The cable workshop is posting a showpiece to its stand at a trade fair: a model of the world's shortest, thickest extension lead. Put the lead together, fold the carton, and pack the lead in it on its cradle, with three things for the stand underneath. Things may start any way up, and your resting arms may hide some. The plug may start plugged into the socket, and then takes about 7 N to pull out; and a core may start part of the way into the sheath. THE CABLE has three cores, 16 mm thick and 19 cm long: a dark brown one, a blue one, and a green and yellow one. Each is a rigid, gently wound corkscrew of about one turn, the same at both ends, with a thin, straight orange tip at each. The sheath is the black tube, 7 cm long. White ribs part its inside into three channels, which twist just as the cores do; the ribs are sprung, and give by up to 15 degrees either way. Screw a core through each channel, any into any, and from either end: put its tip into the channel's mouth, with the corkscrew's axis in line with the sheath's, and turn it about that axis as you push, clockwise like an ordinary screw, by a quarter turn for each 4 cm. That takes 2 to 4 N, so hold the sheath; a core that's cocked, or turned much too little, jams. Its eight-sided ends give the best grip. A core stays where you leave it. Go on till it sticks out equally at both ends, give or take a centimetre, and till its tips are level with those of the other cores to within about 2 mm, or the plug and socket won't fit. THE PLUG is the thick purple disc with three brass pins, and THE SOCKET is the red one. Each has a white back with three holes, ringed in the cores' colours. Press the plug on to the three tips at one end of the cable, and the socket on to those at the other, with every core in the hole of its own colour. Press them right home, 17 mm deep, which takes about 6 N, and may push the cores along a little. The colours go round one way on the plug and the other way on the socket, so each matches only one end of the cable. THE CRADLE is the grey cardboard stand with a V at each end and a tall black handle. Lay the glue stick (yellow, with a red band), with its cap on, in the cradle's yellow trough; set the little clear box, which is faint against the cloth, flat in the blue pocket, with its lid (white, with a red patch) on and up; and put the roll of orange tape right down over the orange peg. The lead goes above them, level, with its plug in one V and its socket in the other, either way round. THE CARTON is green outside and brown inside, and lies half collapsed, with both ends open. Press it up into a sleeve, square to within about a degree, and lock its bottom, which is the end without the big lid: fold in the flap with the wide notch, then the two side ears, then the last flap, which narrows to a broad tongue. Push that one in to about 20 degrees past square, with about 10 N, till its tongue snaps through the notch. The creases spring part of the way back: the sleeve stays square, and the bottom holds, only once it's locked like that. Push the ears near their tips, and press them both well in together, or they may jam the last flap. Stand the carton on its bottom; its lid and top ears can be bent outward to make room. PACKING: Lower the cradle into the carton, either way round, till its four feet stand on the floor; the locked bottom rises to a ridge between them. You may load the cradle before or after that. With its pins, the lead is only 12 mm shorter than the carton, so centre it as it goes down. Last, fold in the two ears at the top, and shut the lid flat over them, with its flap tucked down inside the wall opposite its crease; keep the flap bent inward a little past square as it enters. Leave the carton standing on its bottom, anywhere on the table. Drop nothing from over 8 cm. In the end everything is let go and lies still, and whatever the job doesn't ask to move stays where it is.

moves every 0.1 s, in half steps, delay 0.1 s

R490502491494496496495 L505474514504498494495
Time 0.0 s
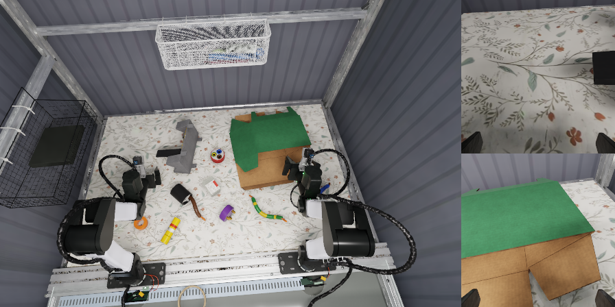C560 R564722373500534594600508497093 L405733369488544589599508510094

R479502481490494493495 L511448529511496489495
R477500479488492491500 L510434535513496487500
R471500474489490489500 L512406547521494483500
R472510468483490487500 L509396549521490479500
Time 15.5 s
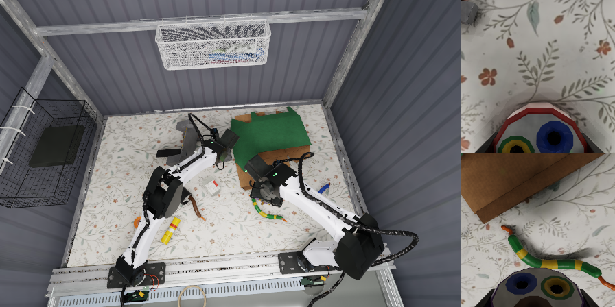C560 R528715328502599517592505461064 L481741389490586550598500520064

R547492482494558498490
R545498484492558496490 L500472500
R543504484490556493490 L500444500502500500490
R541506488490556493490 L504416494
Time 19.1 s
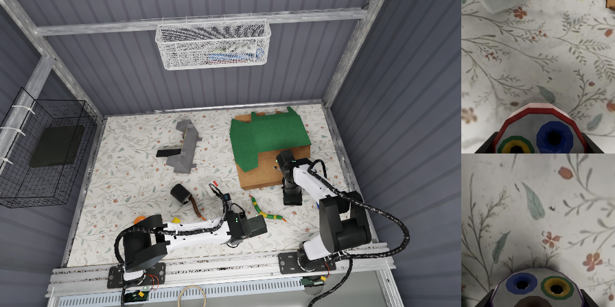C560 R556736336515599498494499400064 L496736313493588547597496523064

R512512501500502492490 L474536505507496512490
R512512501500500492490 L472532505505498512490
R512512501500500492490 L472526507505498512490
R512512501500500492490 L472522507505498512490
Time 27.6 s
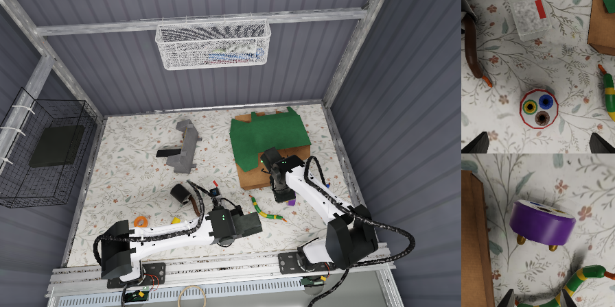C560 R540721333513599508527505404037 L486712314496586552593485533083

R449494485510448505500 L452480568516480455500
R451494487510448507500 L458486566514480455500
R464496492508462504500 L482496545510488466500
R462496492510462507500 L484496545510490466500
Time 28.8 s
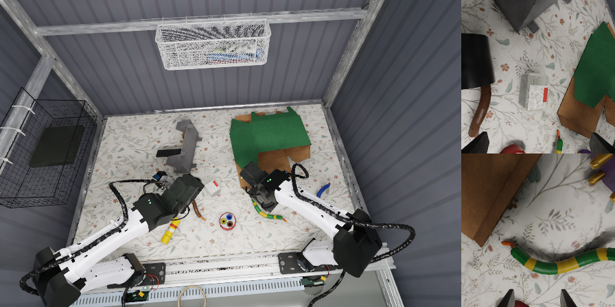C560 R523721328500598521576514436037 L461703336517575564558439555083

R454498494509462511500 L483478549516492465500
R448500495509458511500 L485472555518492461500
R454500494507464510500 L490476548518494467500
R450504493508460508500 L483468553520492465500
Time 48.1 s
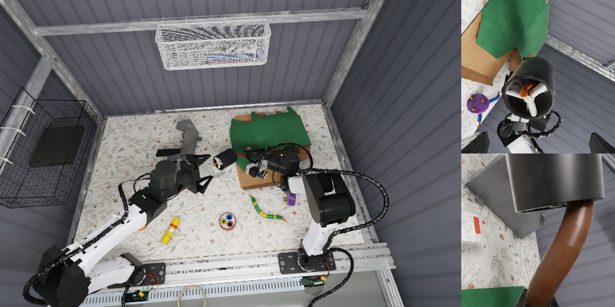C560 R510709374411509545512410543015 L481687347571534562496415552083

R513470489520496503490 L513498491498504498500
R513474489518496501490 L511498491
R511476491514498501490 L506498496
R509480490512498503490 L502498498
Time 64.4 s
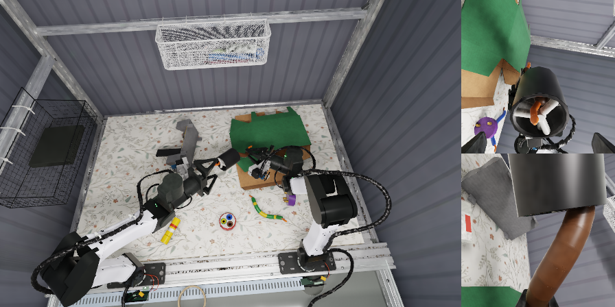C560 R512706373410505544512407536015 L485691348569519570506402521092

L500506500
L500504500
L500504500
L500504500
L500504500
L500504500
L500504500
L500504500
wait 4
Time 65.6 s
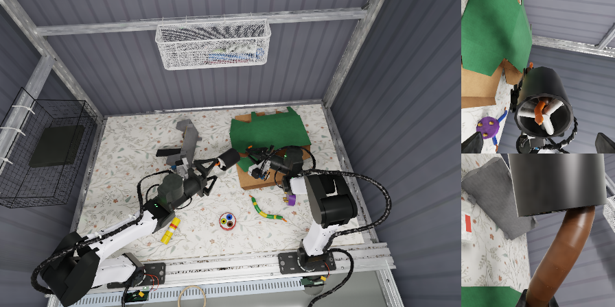C560 R512706373410505544512407536015 L485692348569520569506403521092

hold
L508502506
L513502511
L521500515502502500500
L525490517
L529476522508504498500
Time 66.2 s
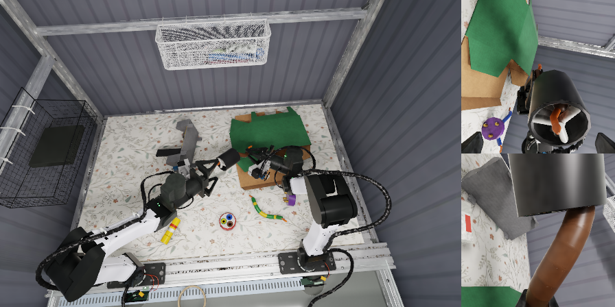C560 R512706373410505544512407536015 L486697349569524569509404525092

L533464524510504497500
L527460517510504497500
L525464515510502497500
L525468513510504499500
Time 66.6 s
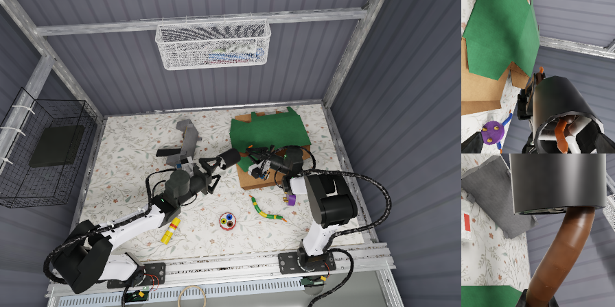C560 R512706374411505545513408536015 L488697352569523568508403525092

L527468515510504499500
L527464515510504497500
L523464515512502497500
L519462511512502497500
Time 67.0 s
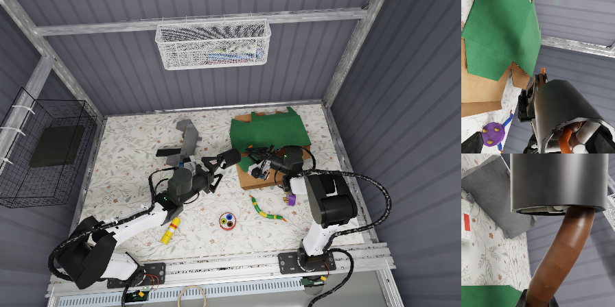C560 R512706374411505545513408536015 L490698353570525568510404525092

L518460509512502497500
L510456509512500495500
L505456510510500495500
L505456510510500495500
L508456508510500495500
L510456507510500495500
L508456506510500495500
L508456506510500495500
L508456506510500495500
L508456506510500495500
L508456506510500495500
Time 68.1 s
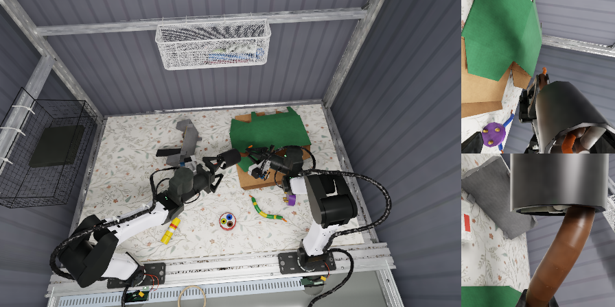C560 R512706373411505544513407536015 L491698353570525567510404525093

L508458506510500495500
L506462506510500497500
R502506500 L504466506510500497500
R502508498 L504468504510500497500
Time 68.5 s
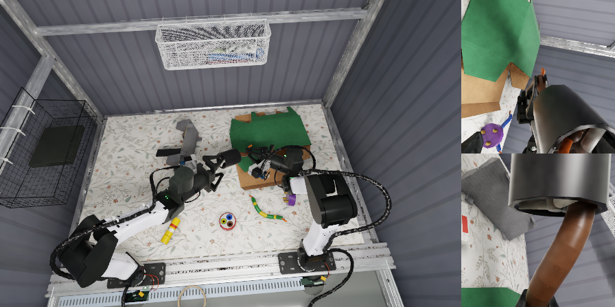C560 R512705374410504544513407535015 L491697354570524568510404525093

R502508498 L504468504510500497500
R502508498 L504466504510500497500
R502508498 L504468504510500495500
R502508498 L504468504508500494500
R502508498 L504466504508500494500
R500508498 L504468504508500494500
R502506498 L504468504510500495500
R500506498 L504468504510500495500
R500508498 L504466504510500495500
R500508498 L504468504508500494500
R502508498 L504466504508500494500
R502506498 L504468504510500495500
R500506498 L504468504510500495500
R500506498 L504468504510500495500
R502508498 L504468504510500495500
R502506498 L504468504510500495500
R500506498 L502468504508500494500
R500506498 L502468504508500494500
R500508498 L498466500508500494500
R500508498 L492464494508500494500
R500508498 L487464489508500494500
R500510498 L481466485508500496500
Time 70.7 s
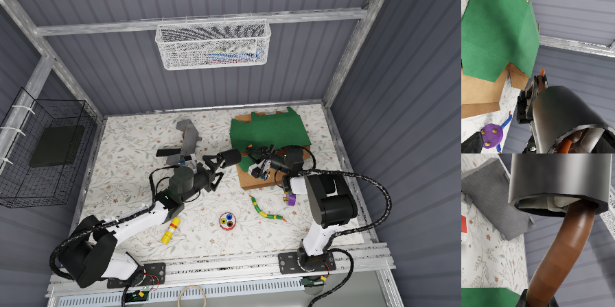C560 R512704374410503544513407534015 L491696354569524568510403524093

R502512500494500500490 L485472485506500496500
R500516500492500500490 L483476485506500494500
R502520500492500498490 L481482485506500494500
R502520500492502498490 L479484485506500494500
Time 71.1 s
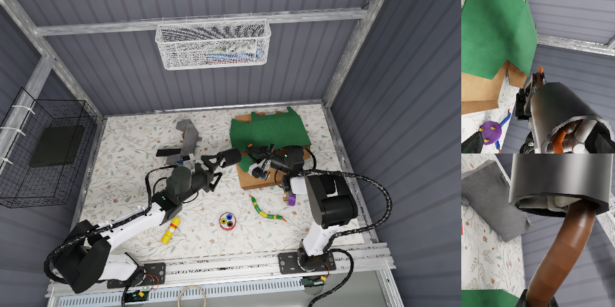C560 R511703373410502544514407533014 L489694352570523568510403523093

R502522502492502498490 L481486487504500496500
R502520502492502498490 L485490487
R502518504490504499490 L487516487
R504516506490504499490 L488542491490500507500
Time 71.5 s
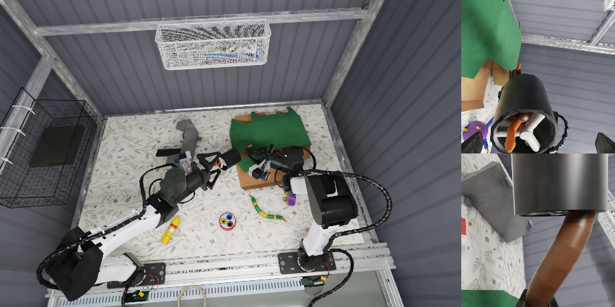C560 R511704373409503542512406532014 L488685351571514569504401515093

R504516506490506499490 L492552494487500509500
R504516506490506501490 L496554494487500509500
R504514506490506501490 L496554494487500509500
R504514506492506502490 L496554494487500509500
R504514506492506502490 L496554494487500509500
R504514506492506502490 L494554496487500509500
R504514506490506501490 L494552496487500509500
R504514506490506501490 L494552496487500509500
R504514506492506500490 L496552494487500509500
R504514506492504502490 L496552494487500509500
R504514506492506502490 L496552494487500509500
R504514506492506502490 L494552496487500509500
R504514506492506500490 L494552496487500509500
R504514506492506502490 L496550496488500507500
R504512506492506502490 L496548494490500507500
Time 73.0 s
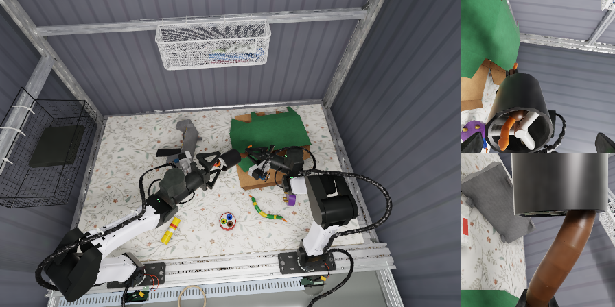C560 R511704373409503542512406533014 L488686351571514569504401516093

R504512506492504502490 L496548494490500507500
R504512508492506502490 L496546496490500507500
R504512508492506502490 L496542496490500507500
R504510508492506502490 L496540498490500507500
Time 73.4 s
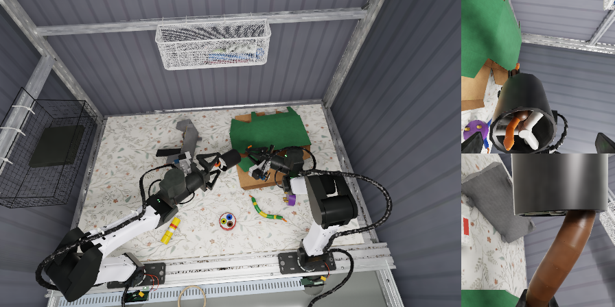C560 R511704373409504542512406533014 L488687351571515569505401516093

R504512508492506502490 L498540496490500507500
R504512508492506502490 L498540496490500507500
R504512508492504502490 L498540496490500507500
R504510508492506502490 L496540498490500507500
R504510508492506502490 L496540498490500507500
R504512508492506502490 L496540498490500507500
R504510508492506502490 L498538496490500505500
R504510508492504502490 L498536496490500505500
R504512508492504502490 L496536496492500506500
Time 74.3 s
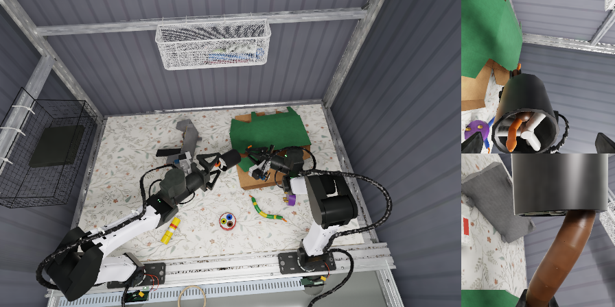C560 R511704373409504542512406533014 L488687351571515569505402517093

R504510508492506502490 L496534496492500506500
R504510508492506502490 L496534496492500506500
R504510508492504502490 L498530496492500506500
R504512508492504502490 L498530496492500506500
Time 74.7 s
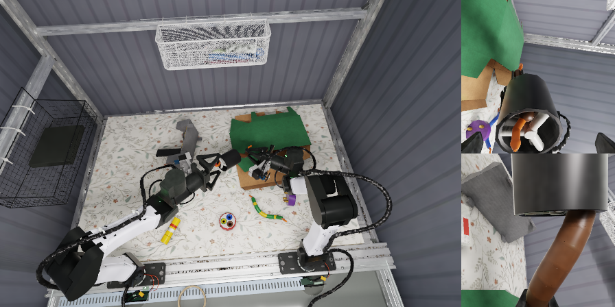C560 R511704372409504542512406533014 L488688351571516569505402517093

R504512508492506502490 L498530496492500506500
R504510508492506502490 L496530498492500506500
R504510508492504502490 L496530498492500506500
R504512508492506502490 L496530498492500506500
R504512508492506502490 L498530496492500506500
R504510508492504502490 L498530496492500506500
R504510508492504502490 L498526496494500504500
R504512508492506502490 L498520498494500504500
R504512508492506502490 L498518498494500504500
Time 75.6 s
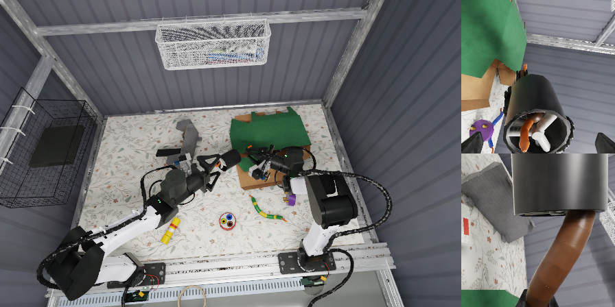C560 R511704372409504542512406533014 L488690351570518569506402518093

R504512508492506502490 L498514498
R504512508492506502490 L500514498
R504510508492506502490 L500512498
R504510508492504502490 L500512498
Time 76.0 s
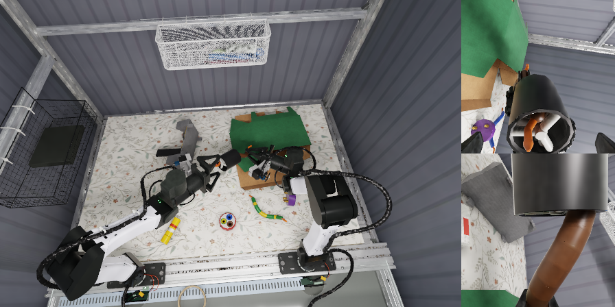C560 R511705373409504542512406533014 L488690351570518569507402519093

R502508506494504500490 L498512500
R502508504494504500490 L498512500
R502508504494504500490 L500512498
R502506504 L500512498
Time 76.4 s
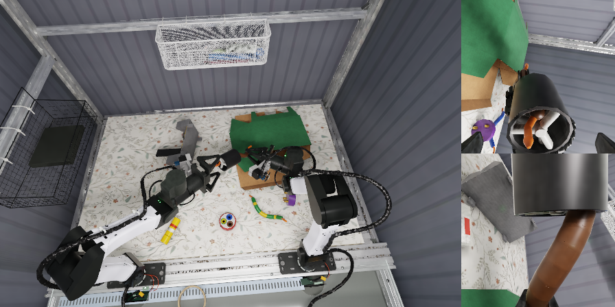C560 R511705373410504543512407534014 L488690351570518569507402519093

R502506504 L500512498
R502506504 L498512500
R502506504 L500512498
R502506504 L500512498
R502504504 L500512498
R502504504 L498512500
R502506504 L498512500
R502504504 L500510498
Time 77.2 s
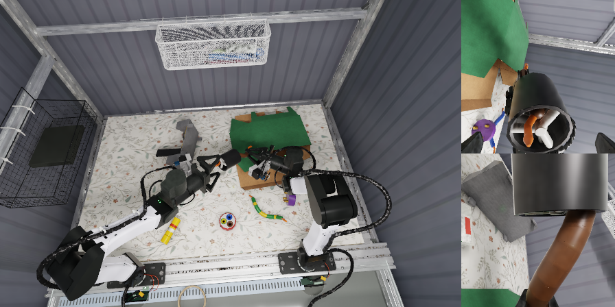C560 R511705373410504543512407535014 L488690351570518569507402519093

R502504504 L500510498
R502504504 L500510498
R500502504498502500490 L500508500502502504500
R496500502500502500490 L500508500506502508500
R492496502502502500490 L500508498509504513500
R490494501504502500490 L500506498513504517500
R490494501506502500490 L500506498517506519500
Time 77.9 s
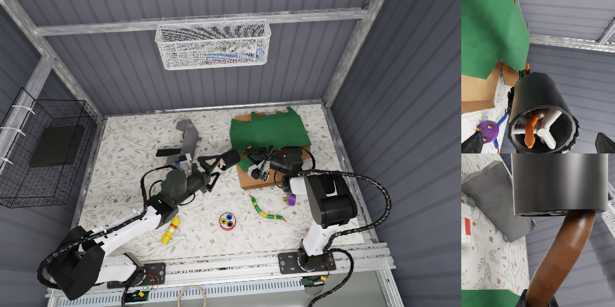C560 R510705373410504543512407535014 L488691351570519569511402516093

R492492502508502500490 L500506498519506521500
R492490502510502501490 L500506498521506523500
R490490499510500501490 L500506498521506523500
R490490499510500501490 L500506498517504519500
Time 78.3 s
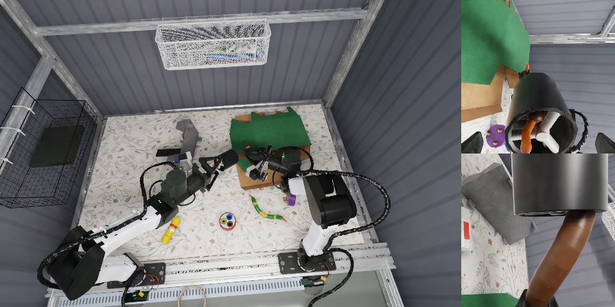C560 R509705372410504543512406533014 L488691351570519569521402506093

R490490499510500501490 L498506500511504513500
R492490500510500501490 L498506500506502508500
R492492500510502501490 L498506500504502506500
R492492502510502501490 L500506498
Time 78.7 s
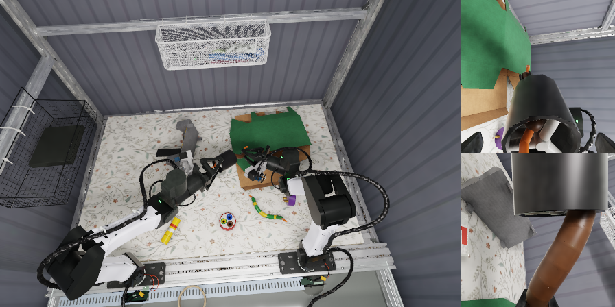C560 R507704371409503542512406532014 L488691351570519569525403501093

R494492502508502500490 L500506498
R498494502508502500490 L500506498
R500496504506502500490 L500506498
R500498502504502500490 L500506498
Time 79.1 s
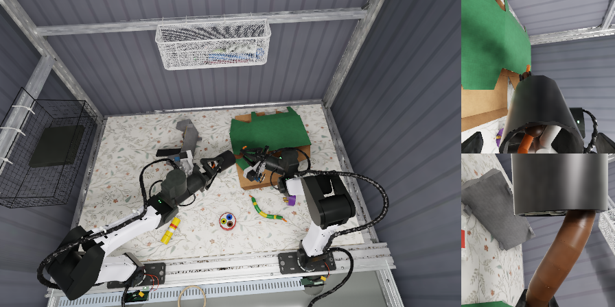C560 R506703371409502541512405530014 L488691351570519569526403500093

R502502500502500500490 L500506498498500500500
L500506498
L500506498
hold
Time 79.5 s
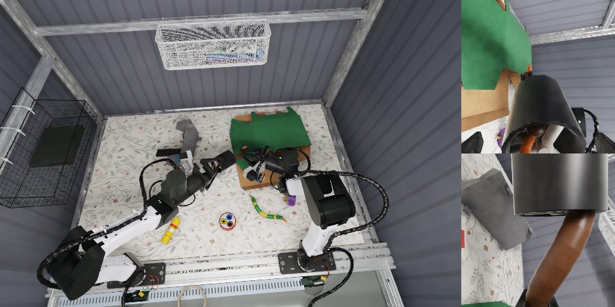C560 R506703371409502541512405530014 L488691351570519568526403500093

hold
hold
hold
R502496502
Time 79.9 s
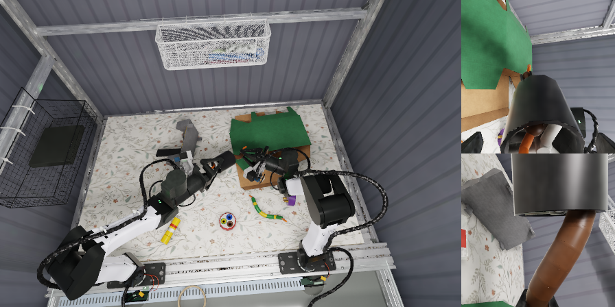C560 R506704371409502541512405530014 L488692350570519568526404500093

hold
hold
hold
hold
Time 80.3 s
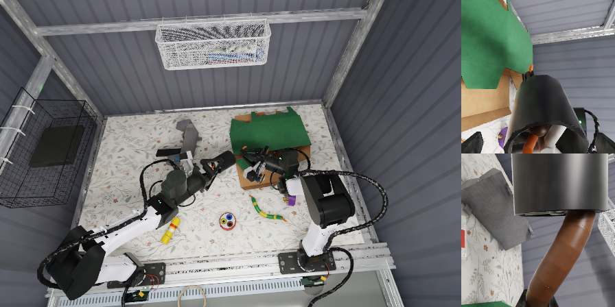C560 R506704371409502541512405530014 L487692350570520568526403501093

L500498500500500500460
L500498500500500500460
L500498502500500500460
L500500500500500500460
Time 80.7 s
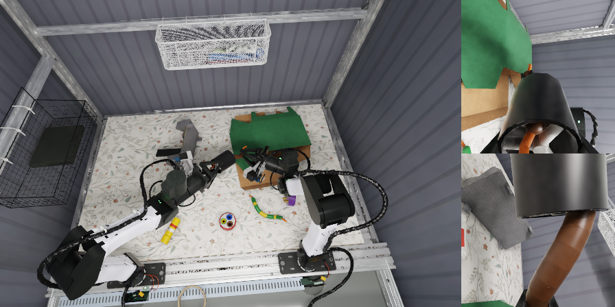C560 R506704371409502542512405529014 L488692350570519568526403501057

L500500500500500500460
L500500500500500500460
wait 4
R490496493506494500490 L504494500500502504490
R483492487512488501490 L508488502502506506490
R479484485518486501490 L508490502501508510490
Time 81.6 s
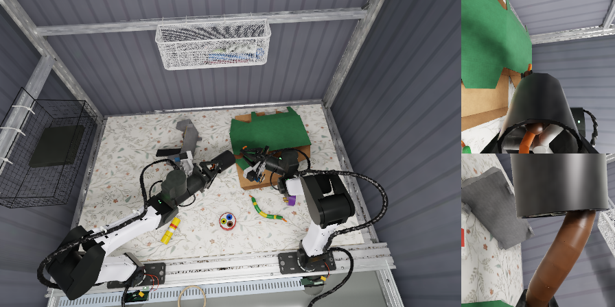C560 R506704371409502542512405529014 L488692350570520568526403501057

R475476483522482501490 L510488505503508512490
R477472481520484501490 L512488505515512521490
R475472479516484501490 L514490507527514527490
R475474477512486501490 L512490509536514532490
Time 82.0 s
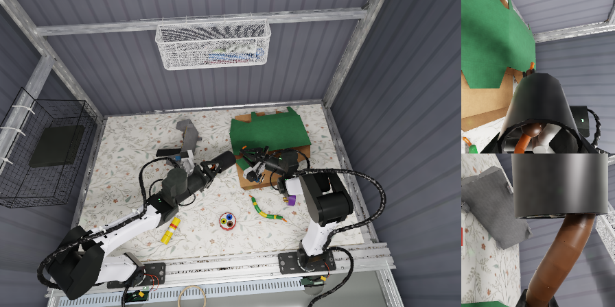C560 R506704372409500541512404526014 L488692351571522567533406497057

R475474477510488501490 L512486509542516534490
R477474477510488501490 L512484509546516536490
R479476477508490500490 L512484509548516539490
R479476477508490500490 L512484509548516539490
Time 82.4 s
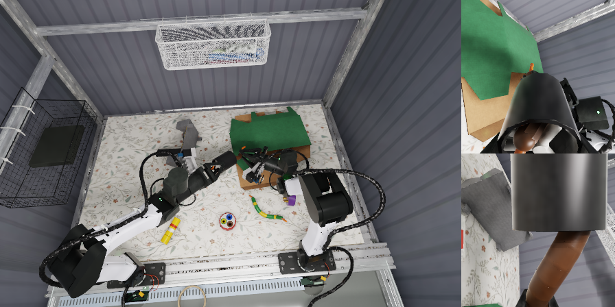C560 R505704371408501540511404526014 L489693351571523566547415478057

R479476477506492500490 L511482511548516539490
R479474475506492500490 L511482511548516537490
R481476475506492500490 L511480511548516537490
R481478475506492500490 L510480509548516537490
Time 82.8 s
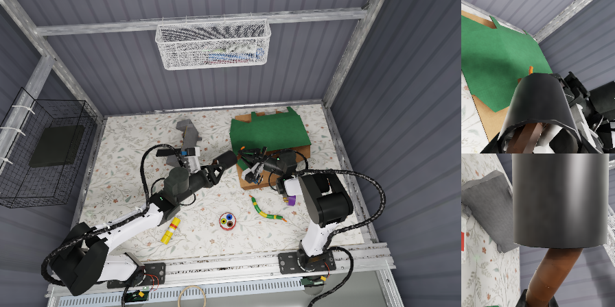C560 R504704370408501540510404526014 L489694352572522566559431459057

R481478473506492500490 L512482509548516539490
R481480473504492500490 L512482509548516539490
R481480473504492498490 L512482509548516539490
R481478473504490498490 L511480511548516539490
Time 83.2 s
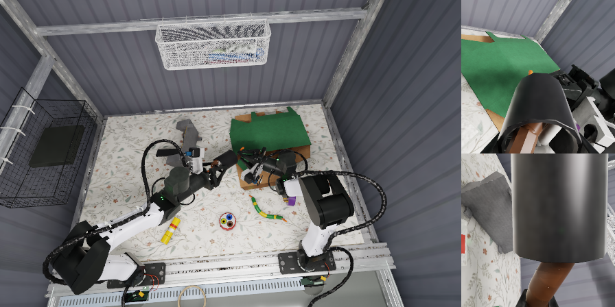C560 R504704369408502540510404527014 L489694352572522566567452443057

R481478475506490500490 L511480511548516539490
R481480475506490500490 L511482511548516539490
R479480473506490500490 L509482511548516539490
R479480473506492500490 L509482511548516539490
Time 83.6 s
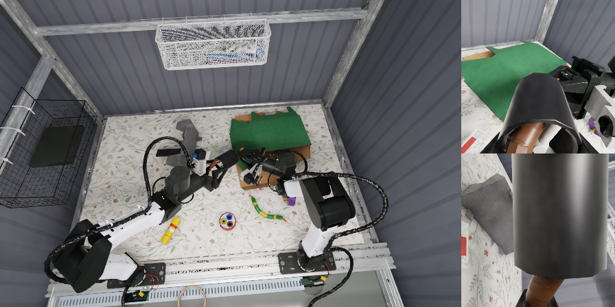C560 R503703369408503540509404528014 L489695353572522566569477432057

R481478473506492500490 L511480511548516537490
R483478475506492500490 L512478509546514534490
R483478475506492500490 L512478509542514532490
R483478477506492500490 L512478509535512526490
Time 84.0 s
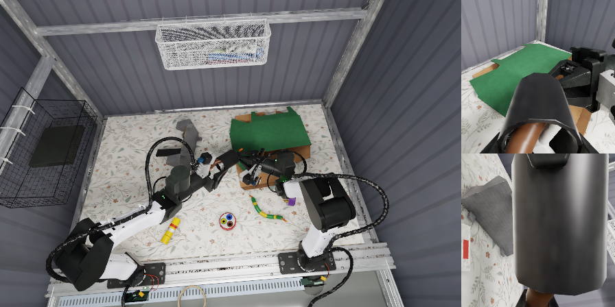C560 R502703368408503539509404528014 L490695354572522566567503425057

R483478477506492500490 L510478509529510520490
R485480479506492500490 L510480509519508511490
R485480479506492500490 L510480507514506507490
R495484490504496500490 L508476504510504501490
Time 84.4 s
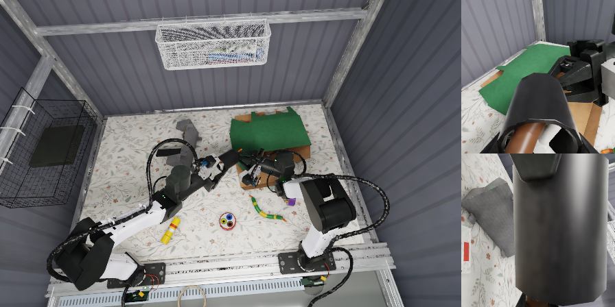C560 R502703367408504539508405529014 L490695354572522565564515424057

R500488498504502500490 L506472504508504498490
R500486498 L506472504508504498490
R506490502502504500490 L506470502508504498490
R510492509500508500490 L506468502508504496490
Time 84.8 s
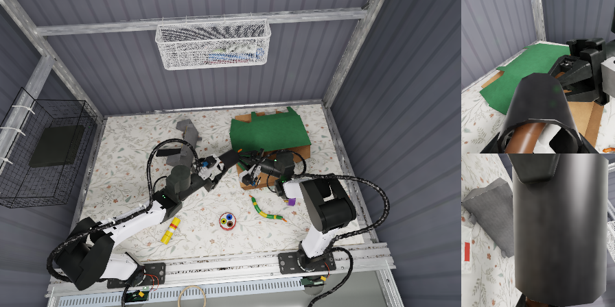C560 R502703367408504539508405529014 L490695354572522565563516424057

R511496513500510500490 L504468502508504496490
R509496511500508500490 L504468502508504496490
R508494508500508500490 L504468502508504496490
R508494506500508500490 L504468502508504496490
R506492506500506500490 L504474500506502498490
R504490504502504500490 L502480500
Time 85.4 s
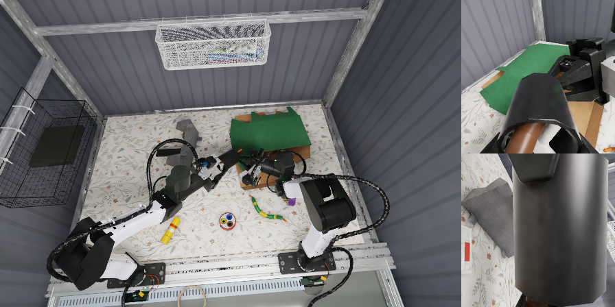C560 R502703367408504539508405529014 L490695354572522565563517424057

R502488504 L502486500502500498490
R500488504 L500488500
R502488504 L502488498
R502488506 L502486498
R504488506 L500486500
R504488506 L500486500
R504488506 L500488498
R504488506 L502486498
R504488506 L502488498
R504488506 L500488500
R504488506 L500486500
R504488506 L502486498
R504488506 L502488498
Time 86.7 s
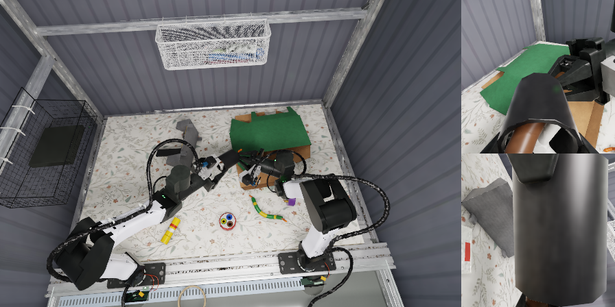C560 R502703367408504539508405529014 L490695354572522565563517424057

R504490506 L500488498
R502492506 L500490498
R502492506 L500490498
R502490506 L500490498
R502492506 L500490498
R502492506 L500490498
R502492506 L500490498
R502492506 L500490498
R502492506 L500490498
R502492506 L500492500
